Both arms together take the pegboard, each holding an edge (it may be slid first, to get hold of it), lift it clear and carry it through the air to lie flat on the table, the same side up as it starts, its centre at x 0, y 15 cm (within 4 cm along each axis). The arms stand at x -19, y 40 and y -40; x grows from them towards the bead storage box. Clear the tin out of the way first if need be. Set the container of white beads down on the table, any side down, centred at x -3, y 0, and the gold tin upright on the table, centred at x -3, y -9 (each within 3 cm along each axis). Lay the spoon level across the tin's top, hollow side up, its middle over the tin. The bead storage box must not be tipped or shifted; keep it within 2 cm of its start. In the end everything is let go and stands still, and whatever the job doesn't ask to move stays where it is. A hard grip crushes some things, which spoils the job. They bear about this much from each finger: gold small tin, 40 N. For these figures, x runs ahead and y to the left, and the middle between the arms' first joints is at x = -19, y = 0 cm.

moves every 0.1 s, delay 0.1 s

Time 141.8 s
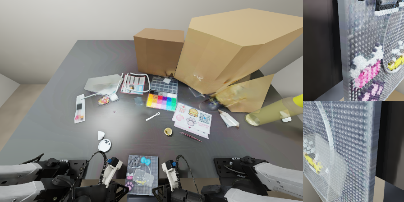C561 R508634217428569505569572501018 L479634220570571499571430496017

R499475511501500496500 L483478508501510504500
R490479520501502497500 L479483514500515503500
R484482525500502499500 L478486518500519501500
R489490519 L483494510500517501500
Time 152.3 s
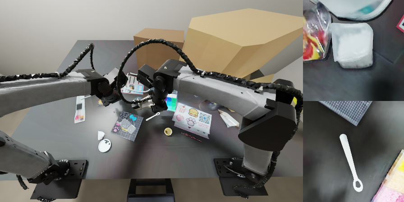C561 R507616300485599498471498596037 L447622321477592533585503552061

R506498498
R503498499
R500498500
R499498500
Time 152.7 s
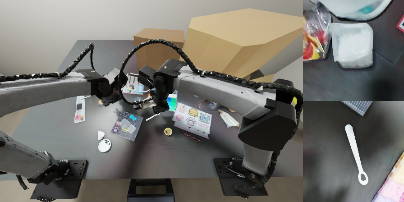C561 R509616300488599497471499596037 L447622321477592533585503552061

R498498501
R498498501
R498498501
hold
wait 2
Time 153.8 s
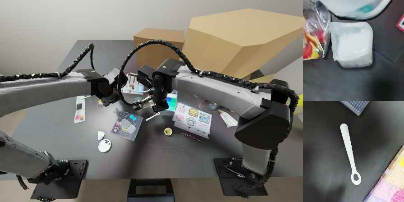C561 R508619302491600500461497592037 L448622321477592532585503552061

R482540497505485496500
R483529498504489499500
R492526497502493499500
R499527495500496497500
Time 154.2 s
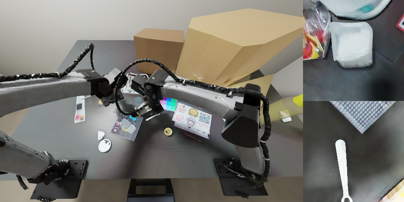C561 R504627302493600503451494587033 L448622321477592532585503552061

R503528493499497496500
R502524493499497496500
R502523493499498497500
R501522493499498497500
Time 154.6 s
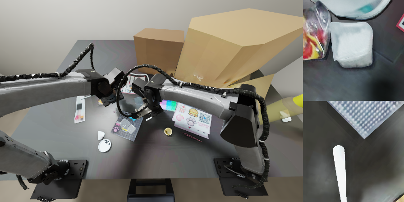C561 R504631302494600503450494586033 L448622321477592532585503552061

R502523492498498497500
R501520493499498497500
R503520491498498496500
R505520490497498495500
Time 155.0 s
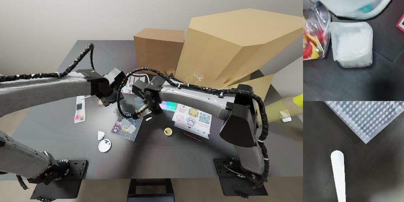C561 R504634302494600503450495586033 L448622321477592532585503552061

R506519490497498495500
R505517490498498496500
R505515490498498496500
R503513491498498497500
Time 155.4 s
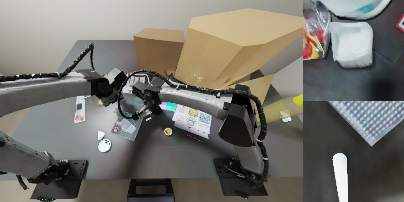C561 R505636301496600502450496586033 L448622321477592532585503552061

R502511492499498497500
R502511492499498497500
R502510493499498497500
R502508495
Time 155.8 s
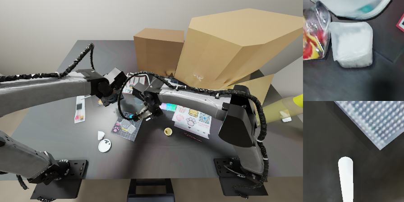C561 R505637300497600501449497586033 L448622321477592532585503552061

R502505498
R502504499
R502504499
R502504499
R502503499
R502503499
R502503499
R502503499
R502503499
R502503499
R502503499
R502502499
R501500499
R502500499499500499495
R502500499499500499495
R501500500499500499491
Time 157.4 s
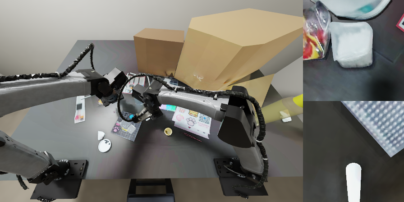C561 R506637299498600501448498585029 L448622321477592532585503552061

R500500501500501500491
R500500502500501500491
R500500502500501501491
R500500502500501501491
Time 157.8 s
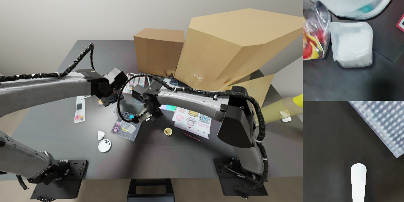C561 R506637299499600500447499585016 L448622321477592532585503552061

R500500502500501500493
R499500502500501500495
R499500501500501500495
R499500501500501500495
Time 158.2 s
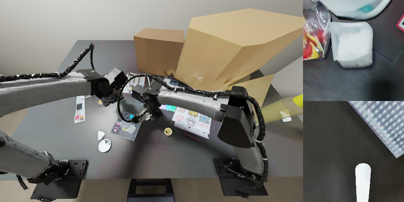C561 R506637299499600500447499585008 L448622321477592532585503552061

R499500501500501500495
R499500501500500500495
R503493498499500499506 L501506496495500497500
R507487496499500498500 L503511493489499494500
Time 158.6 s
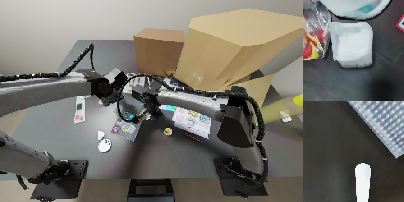C561 R506637299499600500447499585007 L448622321478592532585503552061

R506474495500498500500 L501516496484496490500
R505462494502495502500 L497518500481492488500
R509456489503491505500 L493519504480491487500
R512450485505487508500 L494519503479491486500
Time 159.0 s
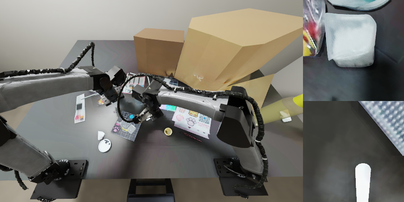C561 R508637298501600499446501584008 L447628323485597517582503558061

R518453477505484508500 L495517506484493488500
R518459473505482509500 L494514508489494490500
R513469476504484507500 L496510506493497493500
R515476476503484506500 L497508505496499495500
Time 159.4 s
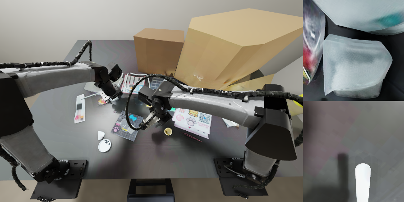C561 R517630289500600499435501576008 L444633327494600504576502565061

R516479476503484506500 L497509504497500496500
R516479478503486506500 L497509503498500498500
R511480480503487507500 L496508502
R506483484503489507500 L497506501498501499500
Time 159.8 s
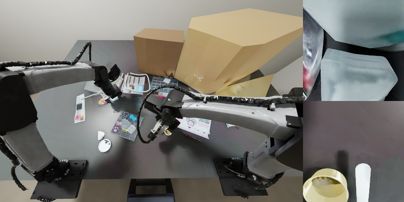C561 R524630282501600499427502568008 L444635327496600502576502566061

R506487485503491506500 L497505500
R504490489502493506500 L497505499
R501489493502495506500 L497503499
R499488495502496506500 L498503499
